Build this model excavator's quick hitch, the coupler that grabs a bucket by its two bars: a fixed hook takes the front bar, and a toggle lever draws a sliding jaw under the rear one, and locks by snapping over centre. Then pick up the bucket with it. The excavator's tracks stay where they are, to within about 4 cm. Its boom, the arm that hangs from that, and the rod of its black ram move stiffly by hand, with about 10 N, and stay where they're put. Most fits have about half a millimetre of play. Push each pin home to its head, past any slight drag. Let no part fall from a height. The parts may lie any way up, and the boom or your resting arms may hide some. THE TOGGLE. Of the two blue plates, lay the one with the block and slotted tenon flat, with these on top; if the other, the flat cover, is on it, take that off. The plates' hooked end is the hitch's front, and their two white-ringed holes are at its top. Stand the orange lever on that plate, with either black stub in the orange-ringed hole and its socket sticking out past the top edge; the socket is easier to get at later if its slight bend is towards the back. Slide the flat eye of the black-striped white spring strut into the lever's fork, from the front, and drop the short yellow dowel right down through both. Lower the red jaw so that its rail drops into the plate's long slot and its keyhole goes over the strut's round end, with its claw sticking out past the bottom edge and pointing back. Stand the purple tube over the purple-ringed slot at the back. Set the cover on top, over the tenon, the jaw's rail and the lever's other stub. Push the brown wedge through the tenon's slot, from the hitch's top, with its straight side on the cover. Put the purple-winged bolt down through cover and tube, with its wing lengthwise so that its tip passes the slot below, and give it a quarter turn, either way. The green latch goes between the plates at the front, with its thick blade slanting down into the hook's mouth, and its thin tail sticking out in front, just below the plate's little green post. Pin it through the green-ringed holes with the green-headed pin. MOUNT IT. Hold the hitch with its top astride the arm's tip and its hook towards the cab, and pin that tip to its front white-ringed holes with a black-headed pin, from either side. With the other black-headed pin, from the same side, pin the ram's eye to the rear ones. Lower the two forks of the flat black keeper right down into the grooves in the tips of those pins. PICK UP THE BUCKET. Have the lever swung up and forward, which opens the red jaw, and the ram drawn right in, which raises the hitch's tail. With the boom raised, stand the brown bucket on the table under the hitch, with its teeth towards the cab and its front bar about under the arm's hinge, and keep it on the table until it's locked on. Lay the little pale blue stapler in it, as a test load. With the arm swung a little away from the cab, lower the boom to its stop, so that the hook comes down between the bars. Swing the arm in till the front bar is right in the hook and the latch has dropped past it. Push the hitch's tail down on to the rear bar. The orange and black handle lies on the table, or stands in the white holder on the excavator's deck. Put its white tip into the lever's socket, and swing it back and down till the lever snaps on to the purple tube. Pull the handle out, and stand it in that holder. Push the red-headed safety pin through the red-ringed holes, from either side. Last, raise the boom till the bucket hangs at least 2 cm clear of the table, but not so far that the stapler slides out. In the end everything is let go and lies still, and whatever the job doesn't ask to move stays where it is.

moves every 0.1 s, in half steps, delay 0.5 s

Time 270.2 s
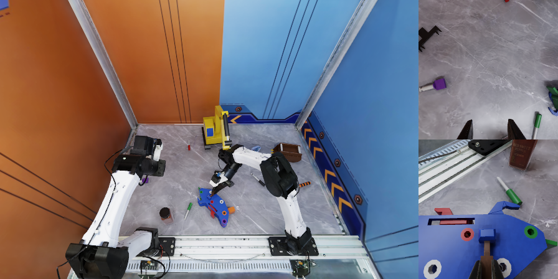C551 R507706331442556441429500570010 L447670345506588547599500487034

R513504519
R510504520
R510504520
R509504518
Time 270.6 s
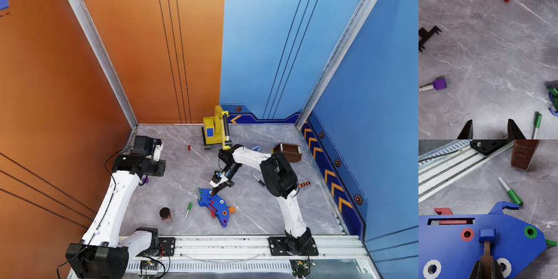C551 R507706331442556440428499569010 L447670345506588547599500487034

R506504512
R496502500
R489502490
R489502490
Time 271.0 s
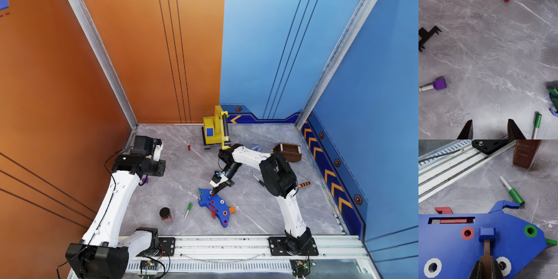C551 R508706332444557440427501568010 L447670345506588547599500487034

R489502490
R489502490
R491502491
R492502494
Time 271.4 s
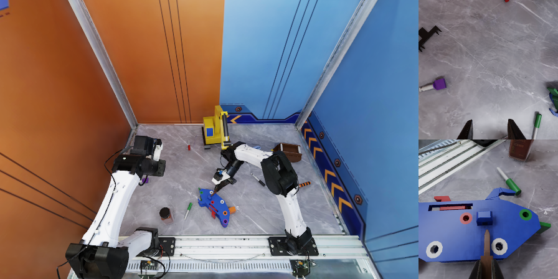C551 R510706335444559442429501570010 L447670345506588547599500487034

R494500495
R494500495
R495500496
R495500496
R497500496
R500502496
R500502496
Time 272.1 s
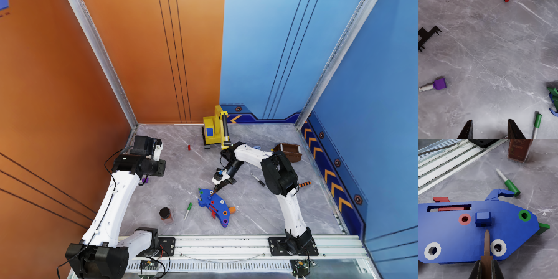C551 R510706335443558442429500570010 L447670345506588547599500487034

hold
hold
hold
R505502494500494496491
